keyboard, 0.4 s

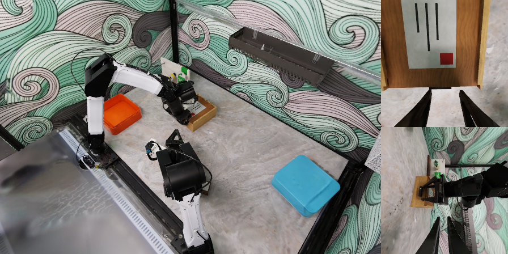R -60 684 534, 4 -1 100, 0 -100 -1, 15. L -40 760 674, 22 96 19, 66 -1 -75, 53. Camera 821, 0 77 64, 100 0 0

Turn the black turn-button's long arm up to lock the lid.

L> d1 f13 w1
